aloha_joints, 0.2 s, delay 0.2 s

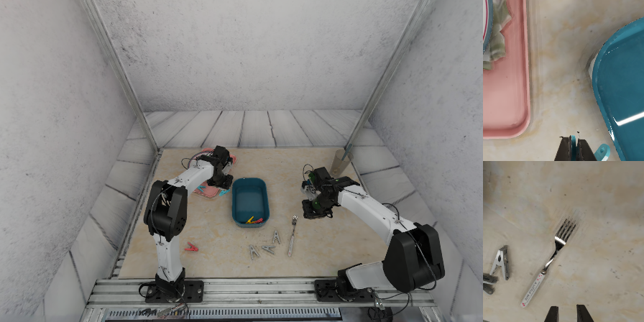R joints 17 81 59 -60 -8 6, 245 -204 119, 10 18 -98, 19 -97 -16, 16. L joints -21 112 87 -48 3 1, 405 142 100, 27 -16 -95, -38 -92 5, 3. Camera -139 59 879, 67 0 -74, 0 -100 -1
[-0.360, 1.959, 1.521, -0.836, 0.056, 0.018, 0.03, 0.299, 1.418, 1.037, -1.045, -0.138, 0.112, 0.17]

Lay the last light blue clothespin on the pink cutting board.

[-0.220, 1.962, 1.508, -0.698, 0.061, -0.001, 0.00, 0.299, 1.418, 1.037, -1.045, -0.138, 0.112, 0.16]
